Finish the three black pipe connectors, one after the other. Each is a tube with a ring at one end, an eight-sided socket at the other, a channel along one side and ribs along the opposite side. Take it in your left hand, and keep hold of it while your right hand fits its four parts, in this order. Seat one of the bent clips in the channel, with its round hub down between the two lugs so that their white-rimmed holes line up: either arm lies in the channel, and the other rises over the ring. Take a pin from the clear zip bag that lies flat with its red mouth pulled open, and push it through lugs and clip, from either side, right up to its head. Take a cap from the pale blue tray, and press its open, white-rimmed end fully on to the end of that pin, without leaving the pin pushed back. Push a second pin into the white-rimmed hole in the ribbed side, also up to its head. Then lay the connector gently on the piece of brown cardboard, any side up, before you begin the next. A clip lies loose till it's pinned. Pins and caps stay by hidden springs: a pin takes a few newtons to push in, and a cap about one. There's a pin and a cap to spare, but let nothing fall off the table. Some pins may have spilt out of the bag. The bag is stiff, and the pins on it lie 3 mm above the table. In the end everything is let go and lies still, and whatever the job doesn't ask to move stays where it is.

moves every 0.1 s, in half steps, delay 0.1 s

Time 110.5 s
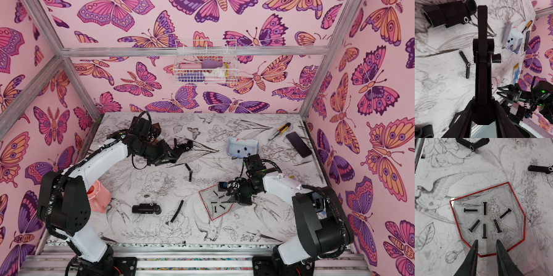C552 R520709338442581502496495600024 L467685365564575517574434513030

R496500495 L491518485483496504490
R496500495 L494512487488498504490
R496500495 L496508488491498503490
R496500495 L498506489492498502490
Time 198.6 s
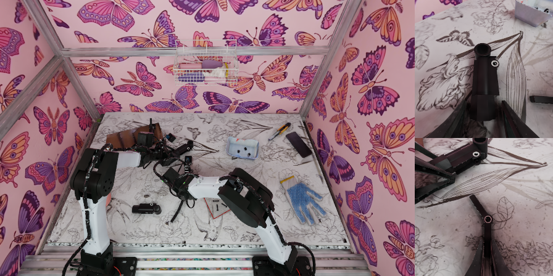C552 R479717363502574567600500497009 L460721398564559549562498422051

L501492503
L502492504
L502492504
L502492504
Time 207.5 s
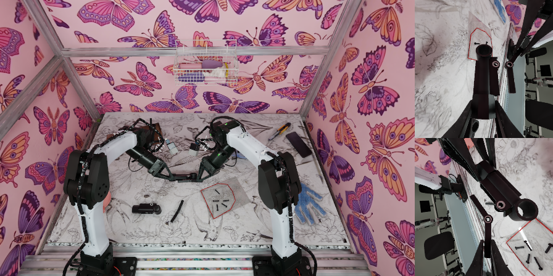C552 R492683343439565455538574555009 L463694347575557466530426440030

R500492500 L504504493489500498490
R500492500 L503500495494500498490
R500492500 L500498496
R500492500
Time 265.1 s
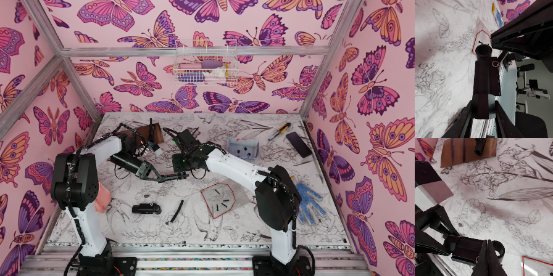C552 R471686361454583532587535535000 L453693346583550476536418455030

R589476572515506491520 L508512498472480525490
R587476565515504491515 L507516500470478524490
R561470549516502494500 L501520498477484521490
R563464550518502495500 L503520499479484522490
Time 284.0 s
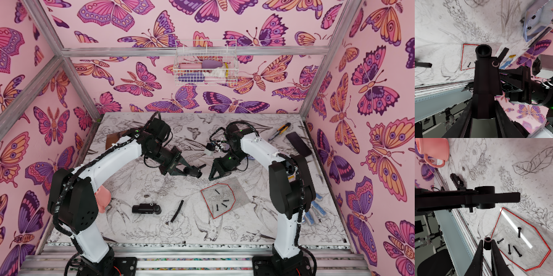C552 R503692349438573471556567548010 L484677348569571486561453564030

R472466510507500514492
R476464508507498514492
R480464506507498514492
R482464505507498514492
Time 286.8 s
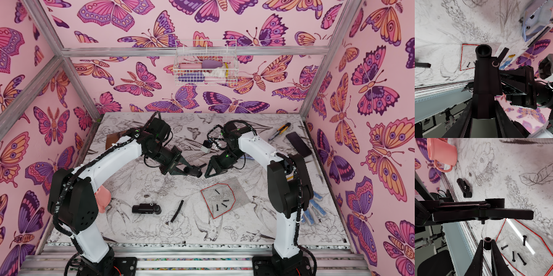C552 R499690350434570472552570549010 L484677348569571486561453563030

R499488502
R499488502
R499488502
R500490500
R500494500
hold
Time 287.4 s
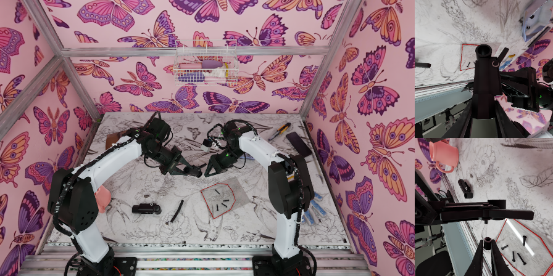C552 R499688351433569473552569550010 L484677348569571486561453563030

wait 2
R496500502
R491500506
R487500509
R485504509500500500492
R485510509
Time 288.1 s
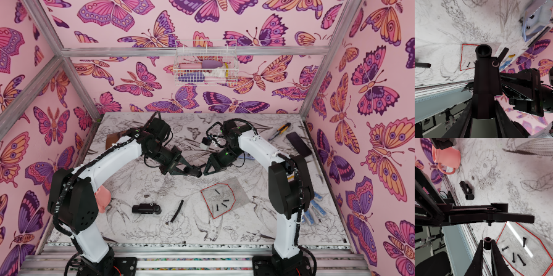C552 R497686352433569474551569552010 L484677348569571486561453563030

R487516509
R492518509
R496524507494502498492
R497528505492502497492
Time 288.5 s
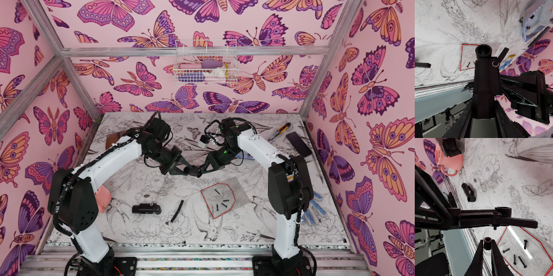C552 R496684353432569475550568553010 L484677348569571486561453563030

R497528505492502497492
R498528503493502496492
R498528503495502497492
R498528503495500497492
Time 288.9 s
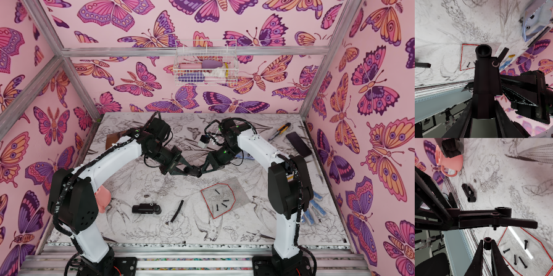C552 R496685353432569475550569553010 L484677348569571486561453563030

R498528503495500497492
R499528502493500496492
R499528502493500496492
R499528502493500496492
R499528502493500496492
R499528502493500496492
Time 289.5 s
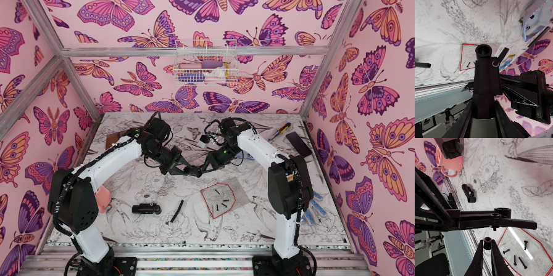C552 R496685353432569476551568553010 L484677348569571486561453563030

R499524502495500497492
R501514503
R502504501
hold
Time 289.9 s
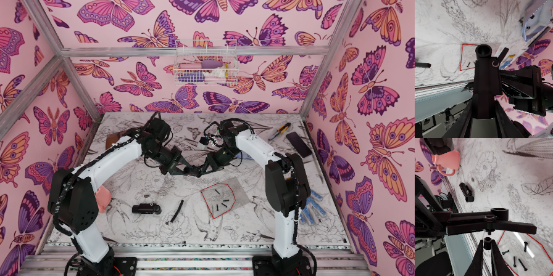C552 R495688353433569474551569551010 L484677348569571486561453563030

hold
R500504504
R497504508
R497504508
R497504508
R500502504
R500502504
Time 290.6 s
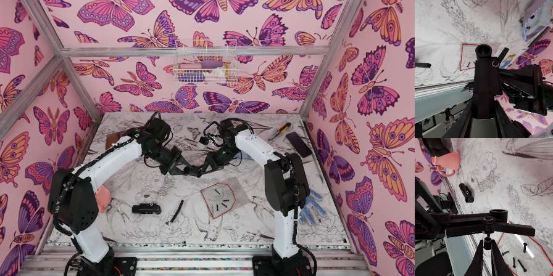C552 R495688353433569474551569551010 L484677348569571486561453563030

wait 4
L502500497
L506500494500502500490
L508500491500504500490
L508500491
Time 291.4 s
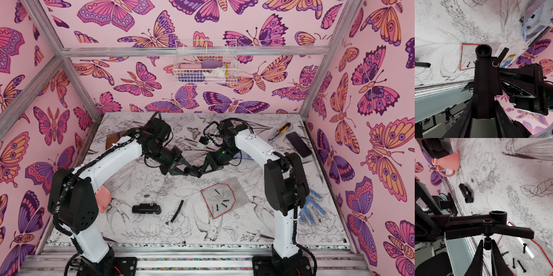C552 R495688354433569474551569551010 L484677348569571486562453563030

L503500495
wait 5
R498500503502500501492 L504498493499504497490
R496498507505500503492 L509496487498506496490
R495496508505500503492 L511496483496506495490
R496498507 L512496481496506495490
R496496507 L512496481496506495490
R496496507 L511496483496506495490
R496496507 L511496483496506495490
R498498503 L508496488498504496490
R500500500502500501492 L504498493498502499490
R501500498500500500492 L501500498
R502502497 L500500500500500500490
hold
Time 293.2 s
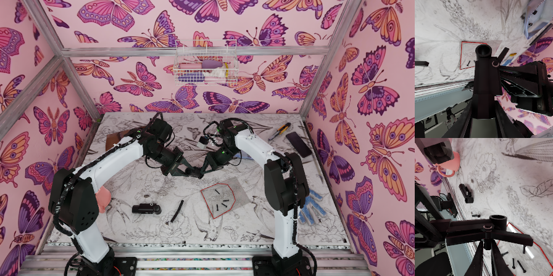C552 R495688354433569474551569551010 L485677347569571485562453562030

hold
hold
hold
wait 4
R502498497
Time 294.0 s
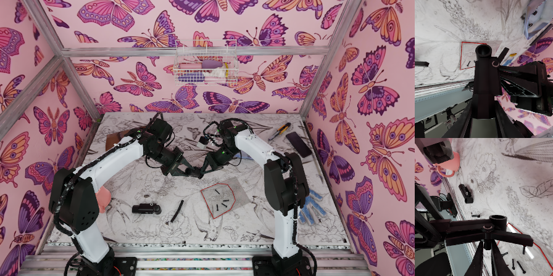C552 R495688354432569474551569551010 L485677347568571485562453563030

R502498497
R502498497
R502498497
R502498497
R502498497498500499518
R502498497498500499518
R504498498498500499514
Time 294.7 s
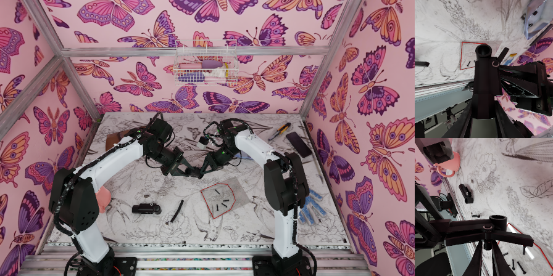C552 R495689354432569474551569551019 L485677347569571485562453563030

R503496499
R501496498
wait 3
R522500476501502498500 L485498516497492501490
R543502456504504498500 L470498535493484500490
R561500439507506497500 L459498552490476501490
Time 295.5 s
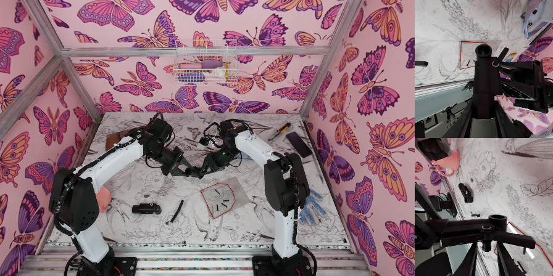C552 R496690351433569473551570550026 L485677347569571485562453563030

R543486466510504499500 L464498548491478503490
R529492481520514494500 L477496554483476504490
R521510482525522487500 L488494559472474503490
R523522472526532478492 L490494567463468502490
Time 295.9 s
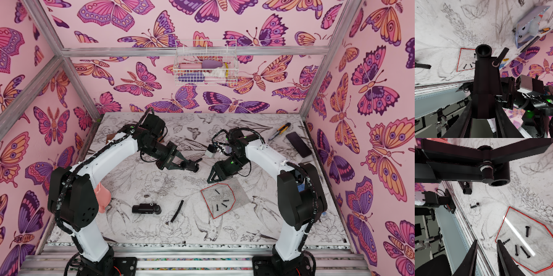C552 R503690343433571479556567550026 L481675354571569490554455571030

R514516483531538477492 L483494570458462502490
R507514500536542478500 L478494567455460504490
R511518505534546477500 L482492565453462503490
R513520509533548474500 L484494566453462503490
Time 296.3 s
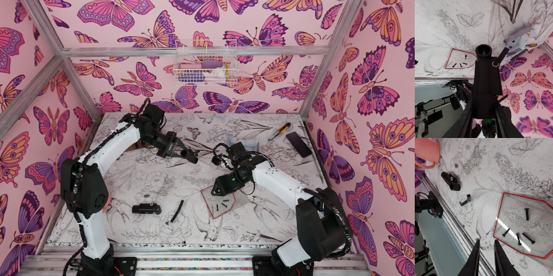C552 R506694334441581496570554548019 L481672367574567491542466584030

R516518508535550475500 L483498560451462502490
R516516508535550475500 L483506537459470505490
R519514507536552478500 L485510516469480504490
R520512510536554478500 L488514500478488505490
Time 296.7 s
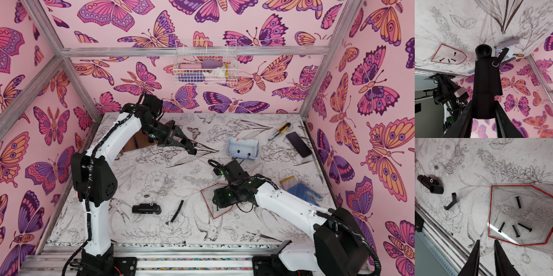C552 R507698328454587516583537541019 L481669377576565492528479594030

R523512508537554479500 L491514499483492504490
R525510509538556477500 L491514503488494504490
R526508507540556478500 L491514503491496503490
R522512514539554480500 L492514505492496505490
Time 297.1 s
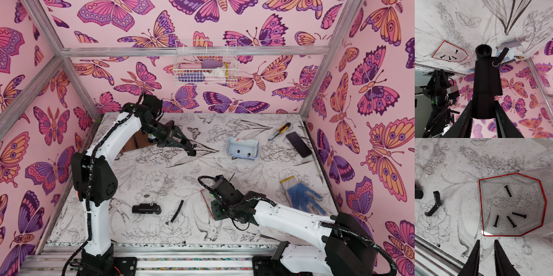C552 R508703322470589535593520530019 L480669377576565491526483595030

R520516520535550482500 L491514506492496505490
R520516525528544487500 L491514506492496505490
R513510528523532493500 L491514506492496505490
R505504529520522499500 L491514506493496503490
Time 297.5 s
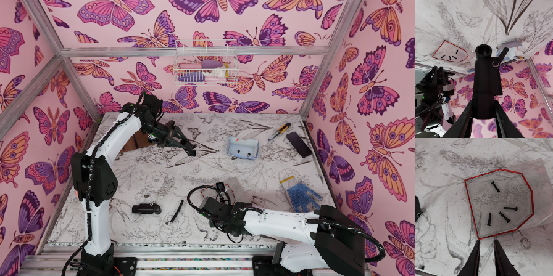C552 R510707321487586549599507515019 L480669376576565491526484595030

R499506528514516500500 L491514506493496503490
R497508524512510500500 L491512506493496503490
R495508523510508499500 L491512506493496503490
R495506523510506499500 L491512506493496503490
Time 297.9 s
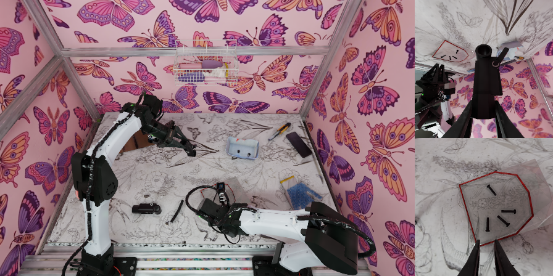C552 R509709323490585552599506509019 L480669376575565491526484595030

R498504522510506499500 L491512506495496504490
R500500519510506499500 L493510507495496504490
R501496517510506499500 L494510506
R505498515508506498500 L494508506
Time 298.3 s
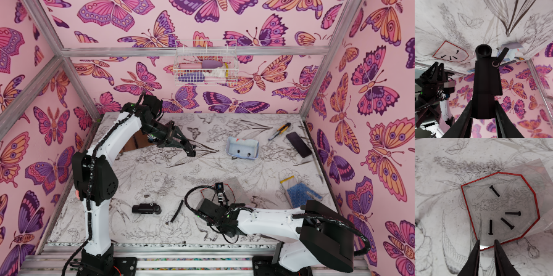C552 R508710324489584553599508509019 L480669377575565490525485596030

R506498516509506497500 L493508503
R507498514509506497500 L493508503
R507498514508506495500 L493508503
R507498514507506497500 L493508503
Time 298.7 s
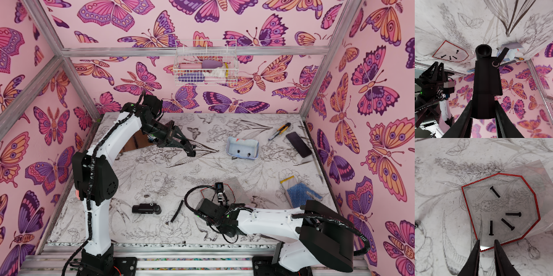C552 R508710324489584553599508509019 L480669377575565490525486596030

R507498514507506497500 L493508503
R506498513507506497500 L495508504
R506498513507506497500 L495508504
R506498513507506497500 L498506503
R506498513507506497500 L498502503
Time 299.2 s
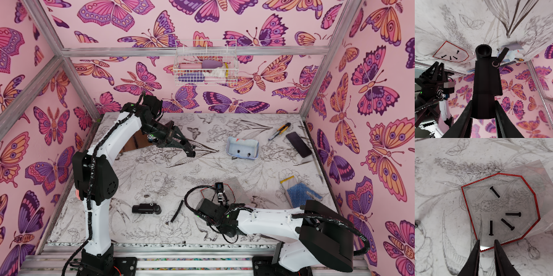C552 R508710324489584553599508509019 L480670377575565490524487596030

R506498513507506497500 L498502503
R506498513507506497500 L498502503
R504496512507504497500 L496504502
R502494508506504499500 L496504502
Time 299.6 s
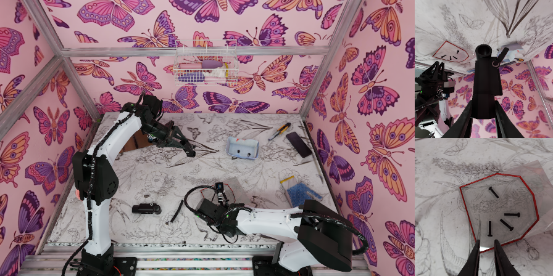C552 R508710324490584554599506508019 L480670377575565490524487596030

R500494507 L496504502
R498496506 L497504501
R500496504 L497504501
R498496503 L497504501
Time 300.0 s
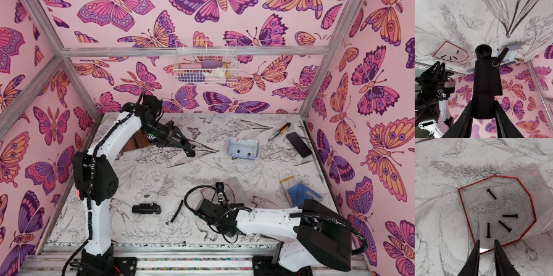C552 R509710325491583555600506507019 L480670377575565490524487596030

R498496503 L499504502
R498496503 L499504502
R498496503
R498496503
R498496503
R498496503
R498496503
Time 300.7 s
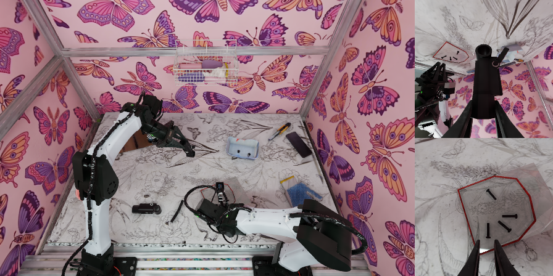C552 R509710325492583555600505507019 L479670377575566490524487596030

R496496502
R496496502
R496496502
R496498502
R496498502
R498508506498500499500
R500514507496500495500
R501518510494498494500
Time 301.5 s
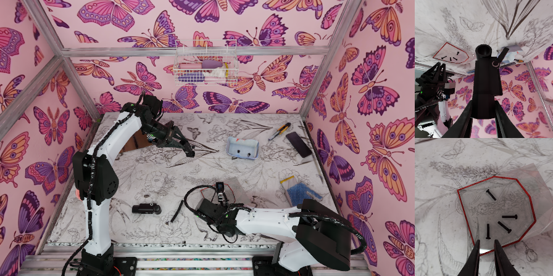C552 R509711326493583555600505506019 L479670377574566490524487596030

R498516506495496497500
R492512505494496498500
R488514500494494498500
R491518496492494497500
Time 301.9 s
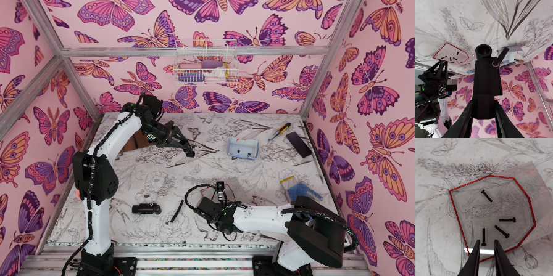C552 R510713327496584555600502505019 L479670377574566490524487596030

R491518496492494497500
R489510495493496500500
R491506496493496500500
R492504495494496501500
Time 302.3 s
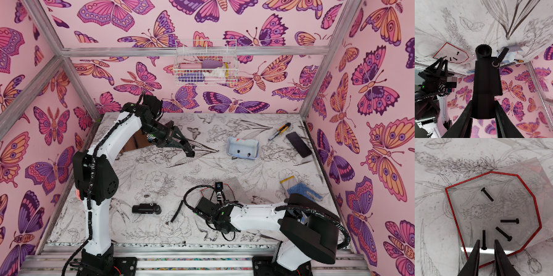C552 R510716327498584554600500505019 L479670377574566490524487596030

R493504493494496501500
R493504493494496501500
R493504493494496501500
R494504494494496501500
R494504494494496501500
R494504494494496501500
R493504493494496501500
R493504493494496501500
R494502494494496501500
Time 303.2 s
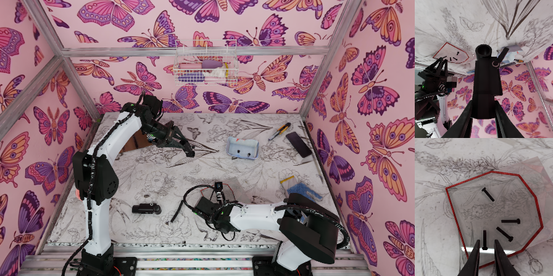C552 R510716327497585553600500505019 L479670377574566490524487596030

R494502494494496501500
R494502494496496500500
R495502497
R495500497
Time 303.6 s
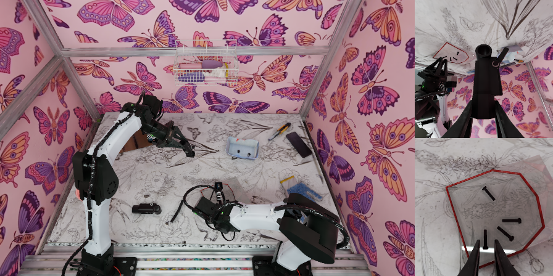C552 R509716327497585553600500505019 L479670377574566490524487596030

R496500495
R496502495
R498502496
R498502496
R498502496
R498502496
R497506493496496500500
R497510491493496500500
R497510493494496498500
R499506494
R498504496
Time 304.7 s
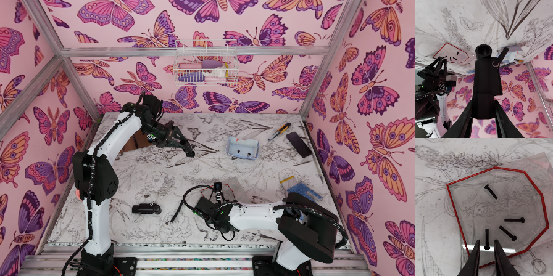C552 R509716327497586551600500507019 L479670377574566490524487596030

R500504496
R500504496
R500504496
R500504496
R500504496
R500504496
R500504496
R500504496
R500504496
R500504496
R502504497
R502504497
R502504497500500500482
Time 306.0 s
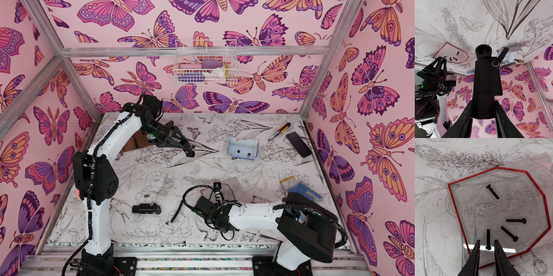C552 R508716327496586551600500507019 L479670377574566490524487596030

R502504497500500500482
R506502499500502500495
R507504500499502497495
R508504498499502497495
R507504497
R506502499
R506502499
R506502499
R506502499
R506502499
R507502500
R506502499
R506502499
R506502499
R506502499
R506502499
R506502499
R497498501
R486494503500500500495
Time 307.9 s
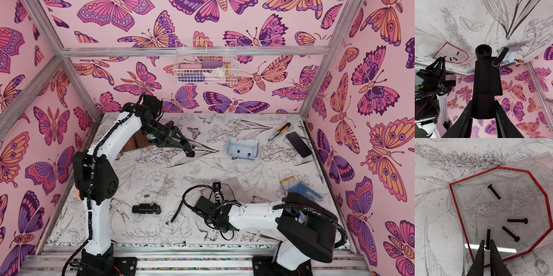C552 R508716327495586550600501508007 L479670377574566490524487596030

R486496503
R490496501
R491496499
R491496499
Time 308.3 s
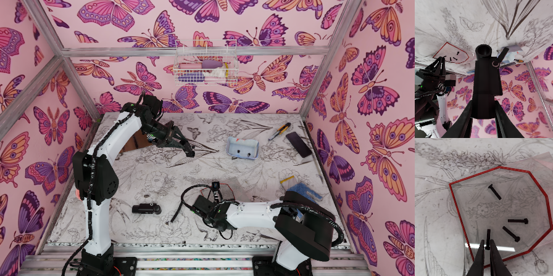C552 R508716327497587549600499507007 L479670377574566490524487596030

R496466500 L488504485492502502490
R500436500 L477510469482506505490
R502420501504502505495 L473512461478506505490
R484408514510506518495 L477510469482506503490
R472412522512508526495 L486508477487504501490
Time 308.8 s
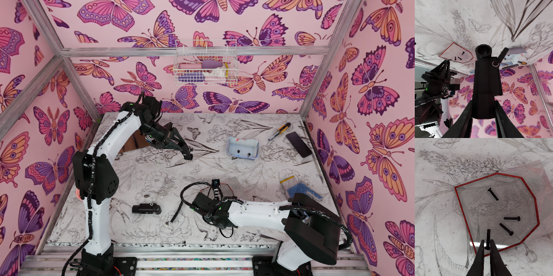C552 R507710327496587549600500508007 L477671375573567486525493597030

R473432520510508525495 L495504485493504500490
R456440529512512534495 L499502490494502498490
R440446538515514543495 L500500493
R422444547519516552495 L500500493
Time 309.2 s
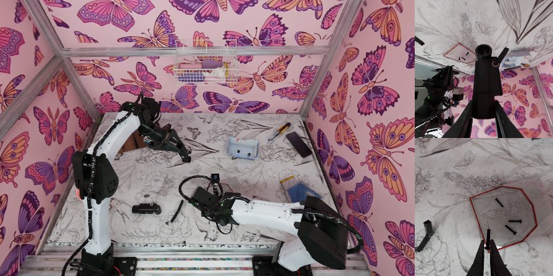C552 R503702329489585551599510505007 L476672373572567483526496597030

R409440556523518560495 L500500493
R402438561524518563495 L500500493
R399434561524520566495 L500500493
R398428563525520568495 L500500493
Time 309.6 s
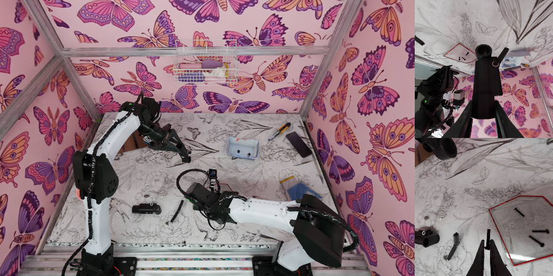C552 R493699334476578557595530499007 L476672373572567483526497597030

R397422564526520571495 L500500493
R400420564527518569495 L500502496
R406420561524518566495
R423424553524516556495
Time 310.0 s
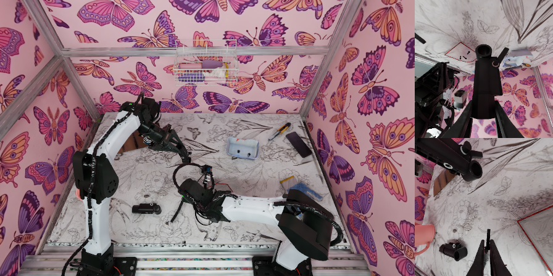C552 R480696341463566565585553495007 L476672373572567482526498596030

R443428556521514545495
R459434557518512535495
R469440556518512528495
R479448544515510524495
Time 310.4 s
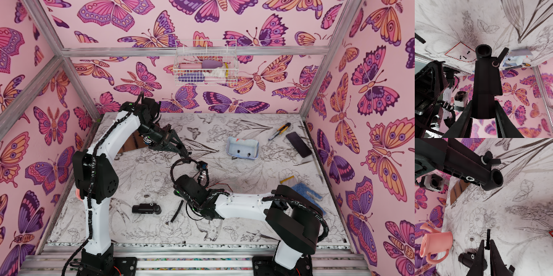C552 R472693347456557569576565494007 L476671373573566482526497596030

R482454536514506519495
R484458532514506516495
R483458534512506515495
R483458534512504515495
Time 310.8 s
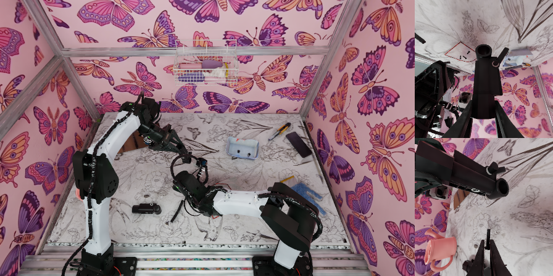C552 R470692351456554572573568493007 L476672373573566482527497596030

R486458534512504515495
R484460532513502513495
R484462525511502512495
R484462521511500512495
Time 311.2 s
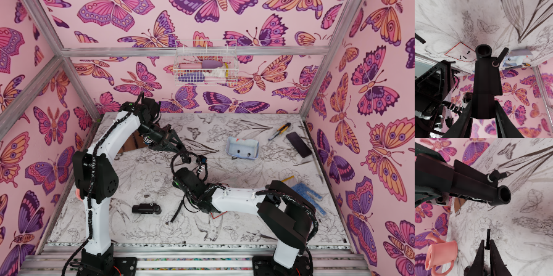C552 R470691354457553573572569493007 L476672373573566482527498596030

R486460515511500512495
R488462516511500512495
R489462514511502512495
R489462514512502510495
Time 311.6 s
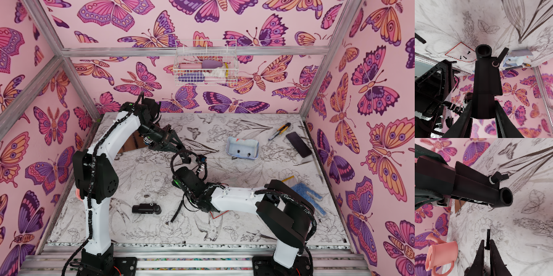C552 R470691354456553573572569493007 L476672372573566481527498596030

R489462514512502510495
R489462514512502510495
R490462515511502509495
R490464515511502509495
R490464515511502509495
R490466512511502509495
R490466512511502509495
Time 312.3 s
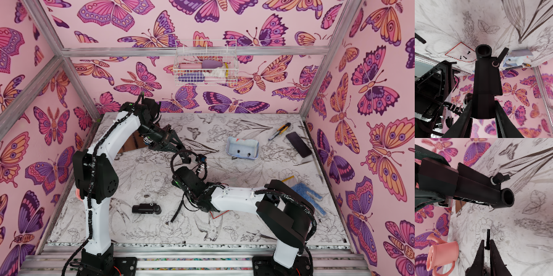C552 R469691354456553573572569493007 L476672372573566481527498596030

R490466512511502509495
R491466513511502509495
R491466513511502509495
R491468513511502509495
R492470512509502508495
R494470510509502508495
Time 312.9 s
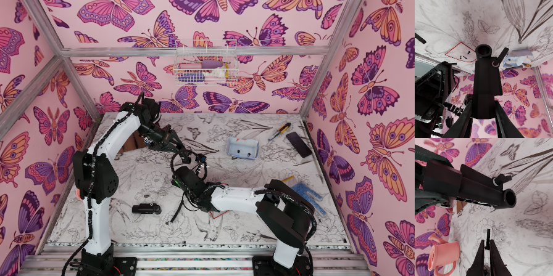C552 R469690355456552573571570494007 L476672372573566481526498596030

R494472510507502507495
R494472510507502507495
R494472510507502507495
R495474508507502507495
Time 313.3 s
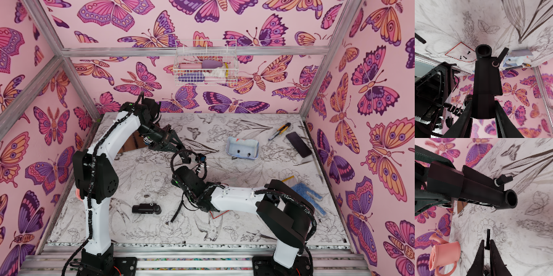C552 R469690355455551573571570494007 L476672372573566481526498596030

R496476509507502507495
R495476508507502507495
R497478508507502504495
R497480508507502504495
